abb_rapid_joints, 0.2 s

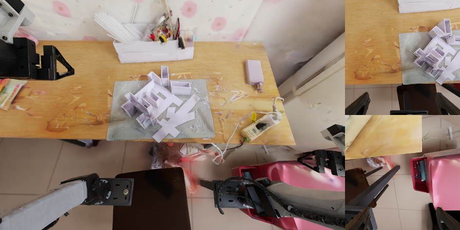R joints -73 91 60 -66 -12 -67, 103 -467 808, 16 17 -97, -10 -98 -19, 93. L joints 13 76 99 -85 8 12, 271 287 1046, 47 -3 -88, -3 -100 3, 92. Camera 56 -1 1291, 40 1 -92, 2 -100 -1
T_ROB_R: MoveAbsJ [-72.8,91.0,60.0,-65.7,-11.5,-67.0], vmax, fine, tool0;
T_ROB_R: g_MoveTo 92.7;
T_ROB_L: MoveAbsJ [12.8,76.5,98.6,-85.1,8.0,11.9], vmax, fine, tool0;
T_ROB_L: g_MoveTo 92.3;

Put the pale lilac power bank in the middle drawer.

T_ROB_R: MoveAbsJ [-63.5,87.4,65.8,-67.7,-16.9,-52.4], vmax, fine, tool0;
T_ROB_R: g_MoveTo 93.2;
T_ROB_L: g_MoveTo 92.9;
